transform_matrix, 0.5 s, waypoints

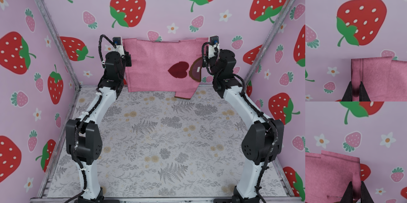R 602 -211 416, 100 5 5, 4 -97 23, 12. L 608 204 410, 100 -2 6, -2 -100 0, 11. Camera -127 62 909, 63 0 -77, -1 -100 0
right matrix: -0.061 0.040 0.997 0.602 0.223 -0.974 0.052 -0.211 0.973 0.225 0.050 0.416; gripper: 0.012
left matrix: -0.062 -0.021 0.998 0.608 -0.003 -1.000 -0.021 0.204 0.998 -0.004 0.062 0.410; gripper: 0.011

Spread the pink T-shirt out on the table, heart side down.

right gripper: 0.000
left matrix: -0.052 -0.020 0.998 0.608 -0.005 -1.000 -0.020 0.204 0.999 -0.006 0.051 0.405; gripper: 0.000
